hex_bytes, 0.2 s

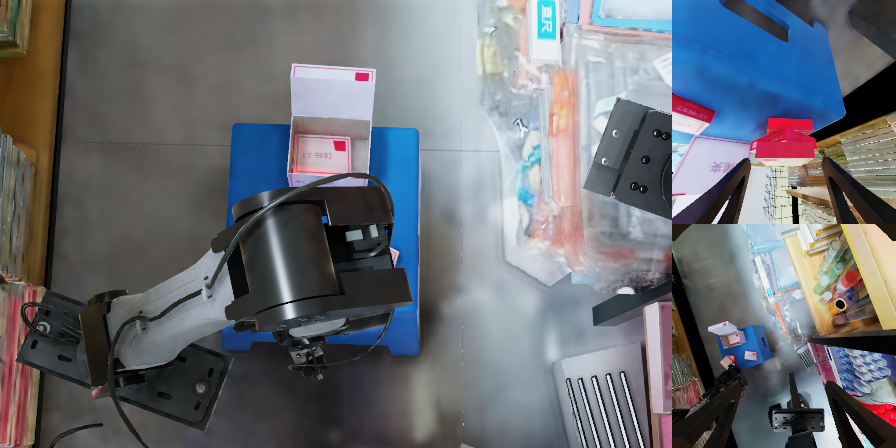R 263 676 209, 16 89 43, 94 0 -35, 92. L -74 1130 211, -21 87 46, -91 0 -42, 77. Camera 1459, 1 97 23, 100 -1 0

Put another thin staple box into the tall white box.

80080080080080080000082480283280F80481825D
